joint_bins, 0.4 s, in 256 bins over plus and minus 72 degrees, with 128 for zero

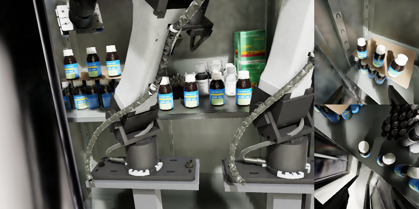R joints 32 75 70 -52 -3 -5, 277 61 194, 43 34 -84, 62 -79 0, 64. L joints 44 53 49 -17 9 3, 256 343 269, 76 54 -36, 58 -82 1, 64. Camera -406 1 248, 94 20 -29, 18 -98 -10

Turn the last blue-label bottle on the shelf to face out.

127 127 129 126 127 128 178 128 128 128 128 128 128 178
